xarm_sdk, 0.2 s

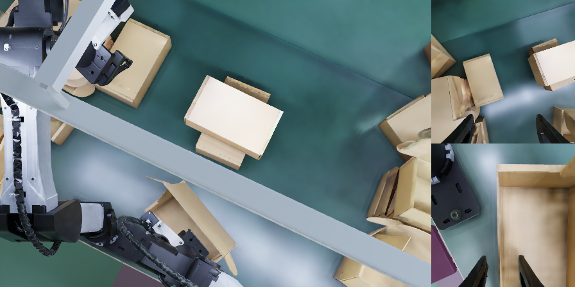R 39 68 60, 17 36 -92, 92 -40 1, 36. L 303 301 305, 52 -19 -84, -33 -94 1, 69. Camera 60 -22 1063, 22 10 -97, 43 -90 0
right.set_servo_cartesian([38.8, 67.8, 59.9, 179.1, -23.4, 66.6])
right.set_gripper_position(327)
left.set_servo_cartesian([303.2, 301.1, 305.2, 179.5, -33.2, -19.0])
left.set_gripper_position(628)

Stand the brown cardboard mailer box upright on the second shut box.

right.set_servo_cartesian([38.0, 71.1, 51.2, 179.7, -23.5, 66.5])
right.set_gripper_position(336)
left.set_servo_cartesian([303.2, 301.0, 305.2, 179.5, -33.2, -19.0])
left.set_gripper_position(619)
